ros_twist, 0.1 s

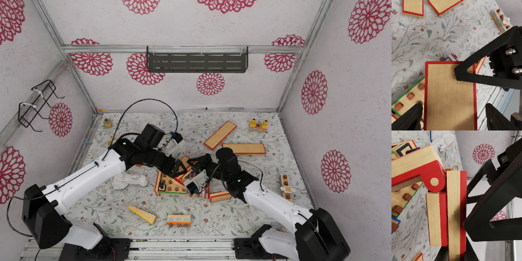R 266 -35 198, 46 81 -37, 24 28 93, 15. L 249 12 207, 15 -62 -77, -68 -63 37, 77. Camera -130 -65 890, 63 1 -77, 0 -100 -1

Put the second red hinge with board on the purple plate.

right_twist: {linear: {x: 0.000, y: 0.000, z: 0.000}, angular: {x: 0.00, y: 0.00, z: 0.00}}
right_gripper: {position: 0.000}
left_twist: {linear: {x: -0.012, y: 0.056, z: 0.064}, angular: {x: 0.00, y: 0.00, z: 0.00}}
left_gripper: {position: 0.078}
